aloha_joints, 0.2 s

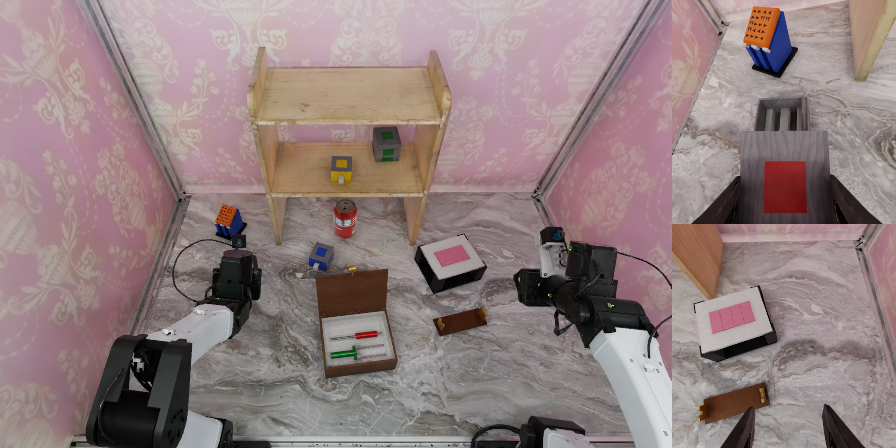R joints -7 58 50 -38 -5 -5, 298 -328 200, 71 0 -71, -1 -100 -1, 49. L joints -7 84 36 7 -20 1, 377 316 92, 75 25 -62, 13 -96 -23, 61. Camera -119 70 883, 64 1 -77, 0 -100 -1
[-0.117, 1.462, 0.628, 0.115, -0.348, 0.015, 0.64, -0.117, 1.004, 0.873, -0.656, -0.091, -0.081, 0.52]

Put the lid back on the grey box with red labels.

[-0.103, 1.554, 0.669, 0.186, -0.340, 0.035, 0.59, -0.117, 1.004, 0.873, -0.656, -0.091, -0.081, 0.53]
